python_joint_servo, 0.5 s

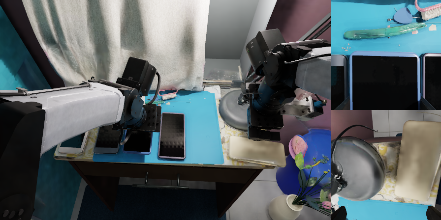R joints 13 106 80 -54 8 106, 377 -164 97, 21 -9 -97, -98 5 -21, 94. L joints -17 104 61 -23 -6 -16, 391 131 45, 42 -1 -91, -1 -100 1, 74. Camera 46 38 581, 59 4 -81, 6 -100 -1
right.servo_j([0.233, 1.847, 1.398, -0.937, 0.137, 1.844])
right.gripper.move(0.094)
left.servo_j([-0.296, 1.812, 1.064, -0.405, -0.112, -0.272])
left.gripper.move(0.074)

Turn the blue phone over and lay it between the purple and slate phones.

right.servo_j([0.236, 1.882, 1.415, -1.038, 0.152, 1.889])
right.gripper.move(0.095)
left.gripper.move(0.063)
